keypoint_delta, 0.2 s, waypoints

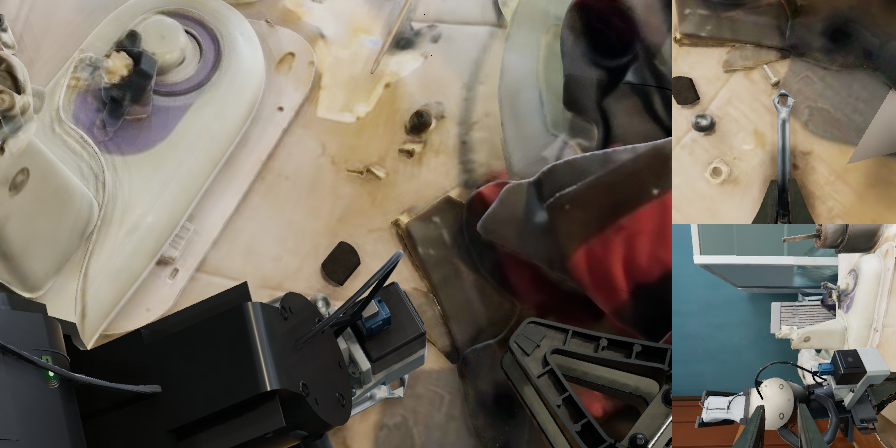R 82 612 184, -78 2 62, 1 100 -2, 24. L -23 793 197, 41 88 23, 48 1 -88, 9. Camera 808, 0 93 37, 100 0 0

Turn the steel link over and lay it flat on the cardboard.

R500500500500504500500495500 L504489501499499504503500496
